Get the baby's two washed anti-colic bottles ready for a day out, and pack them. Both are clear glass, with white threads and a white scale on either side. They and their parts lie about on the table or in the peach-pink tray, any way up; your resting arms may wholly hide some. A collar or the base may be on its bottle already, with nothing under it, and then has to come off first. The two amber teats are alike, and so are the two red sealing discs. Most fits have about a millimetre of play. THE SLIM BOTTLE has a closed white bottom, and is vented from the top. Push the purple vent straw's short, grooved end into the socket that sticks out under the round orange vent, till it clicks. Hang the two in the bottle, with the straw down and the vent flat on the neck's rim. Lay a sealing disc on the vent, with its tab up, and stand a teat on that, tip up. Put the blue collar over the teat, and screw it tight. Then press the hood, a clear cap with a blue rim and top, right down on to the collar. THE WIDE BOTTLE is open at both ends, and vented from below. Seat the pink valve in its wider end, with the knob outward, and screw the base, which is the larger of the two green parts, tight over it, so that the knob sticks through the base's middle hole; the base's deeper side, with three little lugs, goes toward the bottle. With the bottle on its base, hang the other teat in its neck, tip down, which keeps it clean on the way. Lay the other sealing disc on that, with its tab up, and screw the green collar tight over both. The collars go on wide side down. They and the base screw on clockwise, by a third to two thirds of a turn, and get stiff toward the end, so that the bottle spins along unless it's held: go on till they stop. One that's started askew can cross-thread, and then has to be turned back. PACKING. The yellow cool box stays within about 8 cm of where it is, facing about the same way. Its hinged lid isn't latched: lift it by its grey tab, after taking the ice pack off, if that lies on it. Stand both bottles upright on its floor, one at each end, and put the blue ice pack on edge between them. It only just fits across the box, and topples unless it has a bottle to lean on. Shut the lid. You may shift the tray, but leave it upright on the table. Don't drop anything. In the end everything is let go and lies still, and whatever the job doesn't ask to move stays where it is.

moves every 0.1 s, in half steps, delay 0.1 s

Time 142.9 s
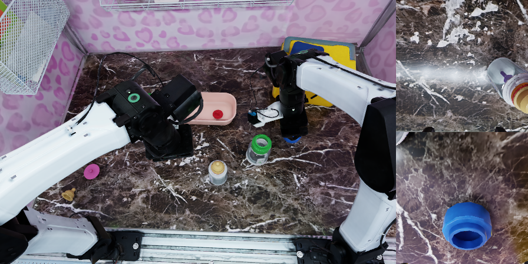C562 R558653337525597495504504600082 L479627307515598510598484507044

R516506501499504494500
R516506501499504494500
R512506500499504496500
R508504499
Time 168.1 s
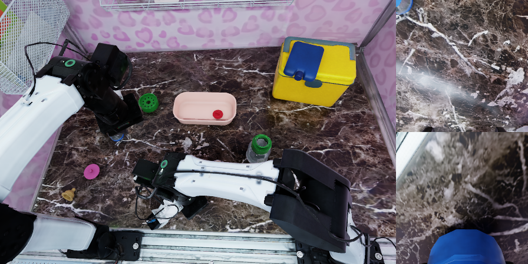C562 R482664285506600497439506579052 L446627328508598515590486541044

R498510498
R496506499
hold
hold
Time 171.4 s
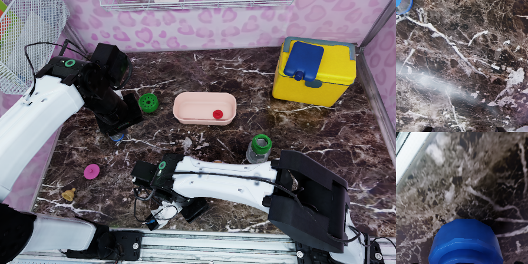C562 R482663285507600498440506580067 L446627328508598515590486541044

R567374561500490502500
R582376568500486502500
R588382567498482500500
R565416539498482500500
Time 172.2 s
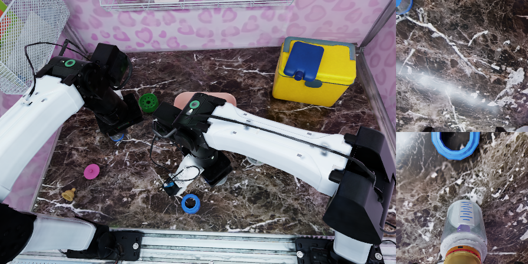C562 R496640300506600497436506577067 L446627328508598515590486541044

R505480493
R503480494
R501482496
R500490498
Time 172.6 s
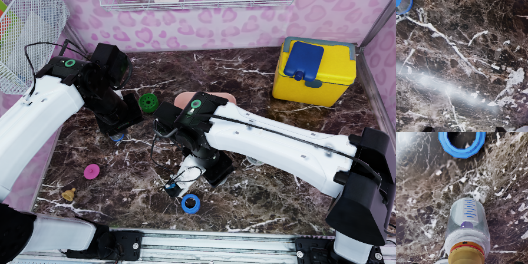C562 R496638299506600497435506576067 L446627328508598515590486541044

hold
hold
hold
R514480516500498502486
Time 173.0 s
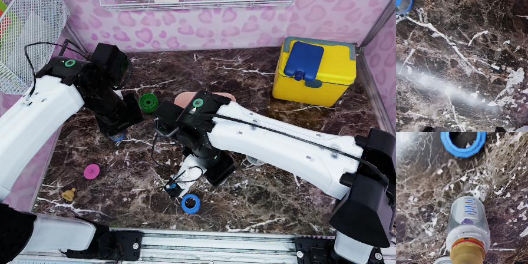C562 R497637299505600498434505575067 L446627328508598515590486541044

R531458533498496502486
R537454536498494502492
R539458533
R528480513498494498500
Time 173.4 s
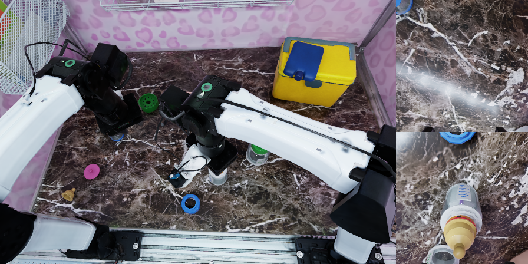C562 R499632304503600498433503575054 L446627328508598515590486541044

R516494501497496495500
R509500497
R506502499
R504504501
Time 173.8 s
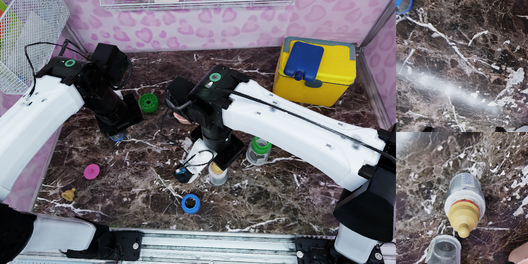C562 R502630305504600498432505573054 L446627328508598515590486541044

R502504500
R502504500
R502504500
R502504502
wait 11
R500520500
R500538502
R500550502
R495550503
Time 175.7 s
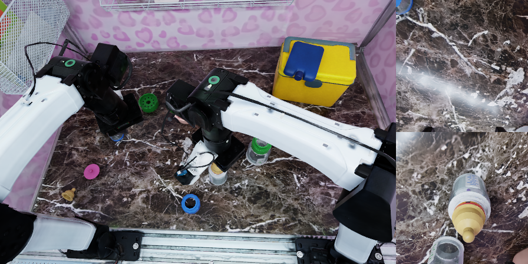C562 R503633304506600496432507573054 L446627328508598515590486541044

R491538507503500505500
R491532509505500507500
R491528509505500507500
R491524507505500507500
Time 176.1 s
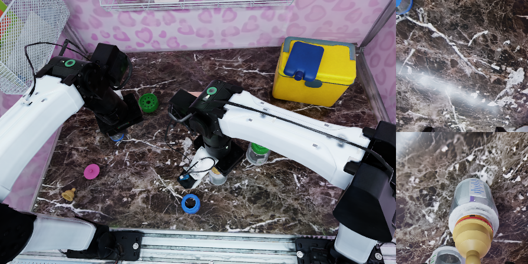C562 R503639304507600495432508573054 L446627328508598515590486541044

R491516507505500507500
R493514507505500507500
R493514505503500505500
R495514503
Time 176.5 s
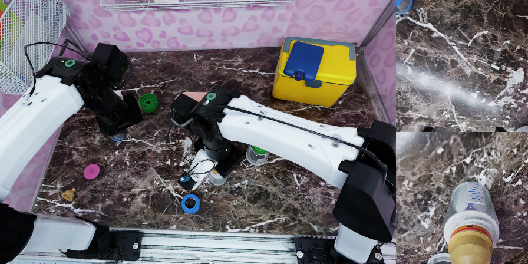C562 R503643304507600496432507573054 L446627328508598515590486541044

R495512503
R498514502
R498510502
R497506504
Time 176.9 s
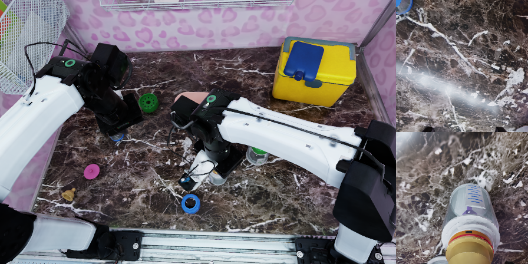C562 R502644304506600496432507573054 L446627328508598515590486541044

R495504503
R498504502
hold
hold
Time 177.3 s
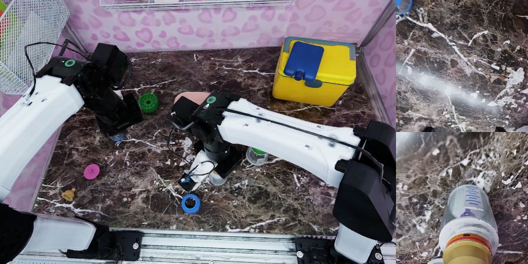C562 R502645305506600497432506573054 L446627328508598515590486541044

R498496502
R498494502
R500494500
R500494500
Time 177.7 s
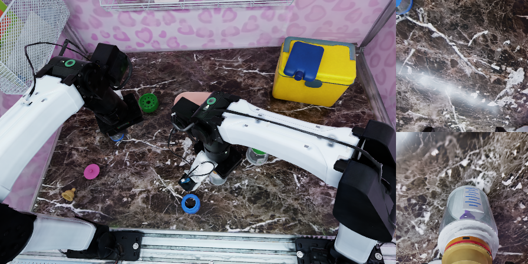C562 R502645305505600497432506573054 L446627328508598515590486541044

R500494500
R500494500
R500494500
R500494500
R500494500
R500496500
hold
R500498500500500500471
R500500500500500500471
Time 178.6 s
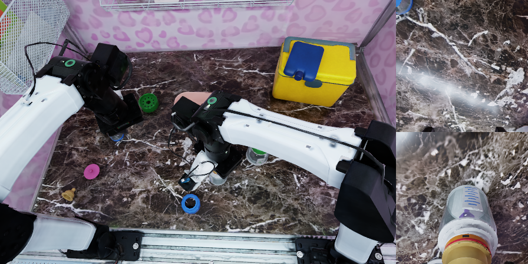C562 R502645305505600497432505573047 L446627328508598515590486541044

R500500500500500500485
R500500500500500500495
R500500500500500500495
R500500500500500500495
R500500500500500500505
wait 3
R500480500
R502460502500504500500
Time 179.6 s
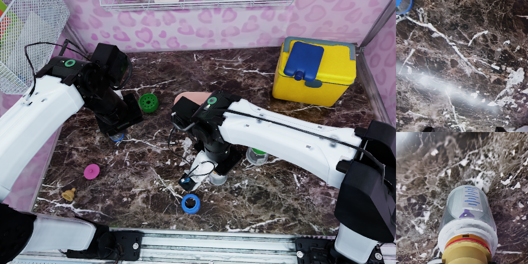C562 R502645305505600497432505573030 L446627328508598515590486541044

R504450503500508500500
R508452503498514500500
R512470500497516495500
R514484498497518495500
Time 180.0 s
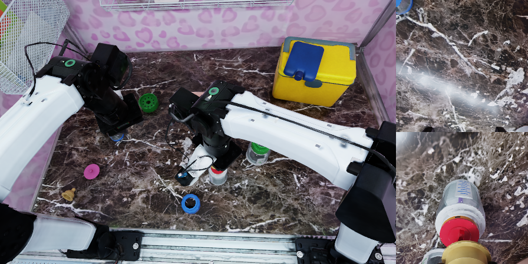C562 R501638306503600498433503575030 L446627328508598515590486541044

R511494498497514495500
R509498497497510495500
R506498499498506498500
hold
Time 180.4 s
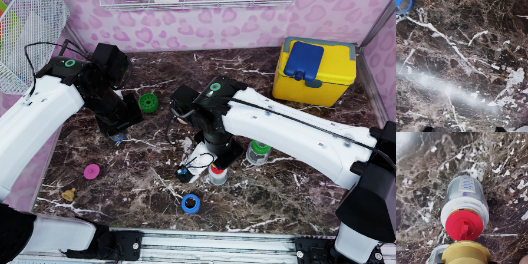C562 R502637306504600497437505578030 L446627328508598515590486541044

hold
hold
hold
hold
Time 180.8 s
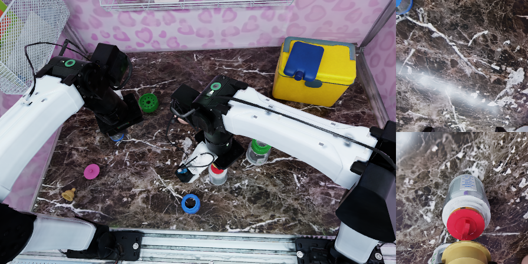C562 R503637306505600497438505578030 L446627328508598515590486541044

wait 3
R498508500
R498514498
R496518497500500498500
R496520497
R496524497
R496528497
